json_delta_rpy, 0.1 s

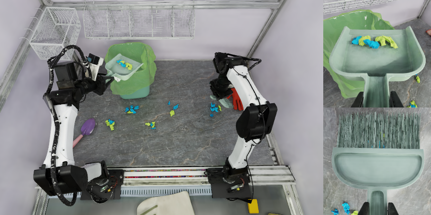R 359 -265 158, 2 -6 -100, -91 -42 0, 22. L 356 244 320, 69 -53 -48, -56 -82 11, 26. Camera -124 31 935, 48 -2 -88, -2 -100 1

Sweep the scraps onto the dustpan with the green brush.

{"right": {"grip": 0.00}, "left": {"position": {"x": 1.3, "y": 1.7, "z": -1.2}, "rotation": {"roll": -0.1, "pitch": 0.1, "yaw": 0.1}, "grip": 0.00}}
